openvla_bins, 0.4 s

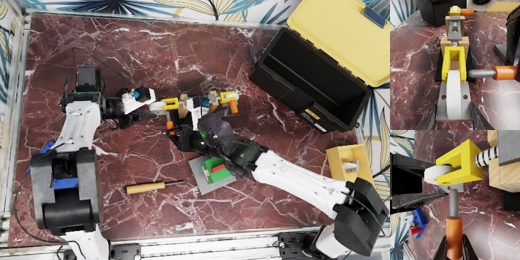R -64 8 783, -78 -21 59, 59 7 80, 16. L -129 -61 806, 78 -4 63, 21 96 -20, 40. Camera 857, 17 -24 -96

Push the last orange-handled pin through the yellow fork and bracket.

128 128 129 128 128 128 0 136 126 130 128 128 128 0
